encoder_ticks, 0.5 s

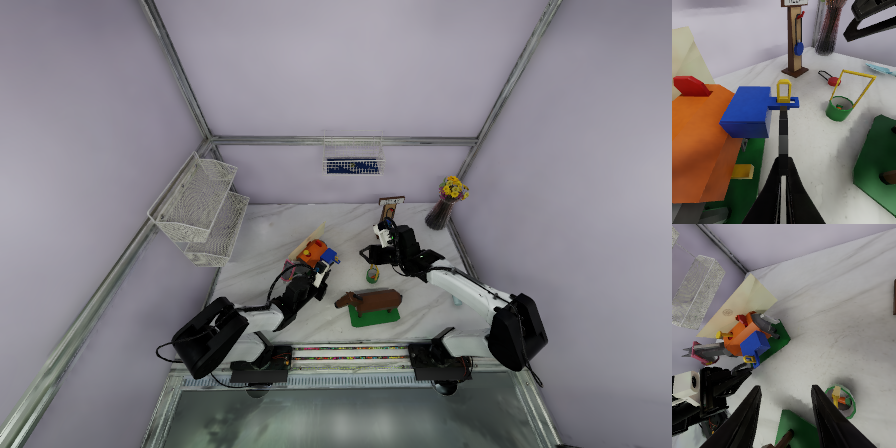R joints 30 77 53 -15 -17 26, 315 -70 186, 50 61 -62, 35 -79 -50, 49. L joints -40 76 12 42 -3 2, 265 89 101, 74 -56 -38, -62 -78 -5, 6. Camera -125 63 892, 63 -2 -77, -1 -100 1
2385,2920,2647,1873,1856,2340,49,1592,2911,2187,2521,2011,2071,6

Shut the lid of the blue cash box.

2349,2976,2696,1797,1880,2004,49,1594,2922,2194,2553,2017,2076,0
